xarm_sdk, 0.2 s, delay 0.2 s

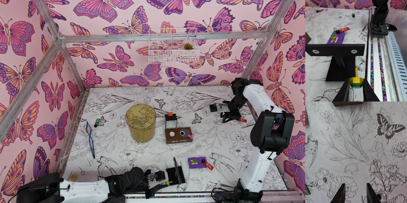R 373 -310 133, -5 21 -98, 100 1 -5, 31. L 70 22 89, 13 -89 -43, -99 -15 1, 21. Camera -117 66 887, 64 0 -77, -2 -100 -2
right.set_servo_cartesian([372.6, -310.0, 132.8, -177.1, -12.3, 90.0])
right.set_gripper_position(283)
left.set_servo_cartesian([70.1, 22.2, 89.3, 179.3, -64.2, -81.0])
left.set_gripper_position(192)

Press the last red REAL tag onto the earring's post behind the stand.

right.set_servo_cartesian([410.1, -377.5, 99.3, -177.5, 3.4, 81.8])
right.set_gripper_position(291)
left.set_servo_cartesian([75.1, 13.1, 98.1, 180.6, -65.9, -81.1])
left.set_gripper_position(100)
